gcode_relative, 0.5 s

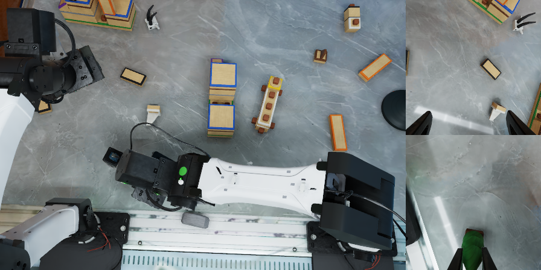R 105 173 58, 17 46 -87, 93 -36 -1, 19. L 298 307 180, 50 0 -86, 37 -90 22, 81. Camera -30 42 792, 32 0 -95, 4 -100 1

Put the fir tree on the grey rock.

T1 G91 G1 X18.3 Y-2.5 Z39.8 A-0.1 B-0.1 C-2.9 S0.0
T2 G91 G1 X0.3 Y0.0 Z1.0 A0.0 B0.0 C0.0 S81.2
